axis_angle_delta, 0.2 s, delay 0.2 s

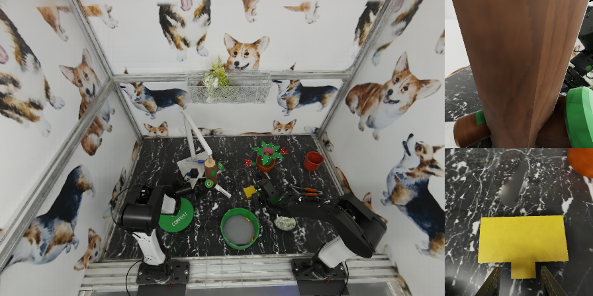R 304 -105 38, 59 17 -79, 28 -96 0, 42. L 337 120 134, 36 -93 -7, -93 -36 0, 50. Camera -129 70 893, 66 -1 -75, -2 -100 -1

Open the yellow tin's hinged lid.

right position: 0.1 -0.2 -0.9; rotation: -0.30 0.90 0.31 1.6; gripper: 4.3
left position: 0.0 0.0 0.0; rotation: -0.77 -0.32 -0.55 0.1; gripper: 3.9
